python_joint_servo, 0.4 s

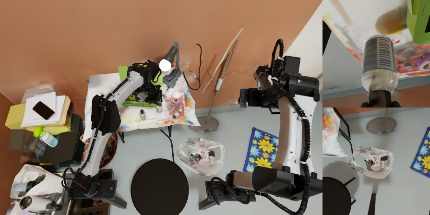R joints -14 76 98 -83 -6 -10, 274 -361 312, 47 -1 -88, -4 -100 -1, 94. L joints -29 139 133 -74 22 -110, 414 9 111, -4 -41 -91, 98 -19 5, 22. Camera -136 -17 855, 57 2 -82, 2 -100 -2
right.servo_j([-0.239, 1.335, 1.705, -1.454, -0.101, -0.177])
right.gripper.move(0.094)
left.servo_j([-0.507, 2.418, 2.329, -1.300, 0.381, -1.913])
left.gripper.move(0.022)

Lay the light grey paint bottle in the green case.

left.servo_j([-0.548, 2.383, 2.477, -1.480, 0.181, -1.663])
left.gripper.move(0.011)
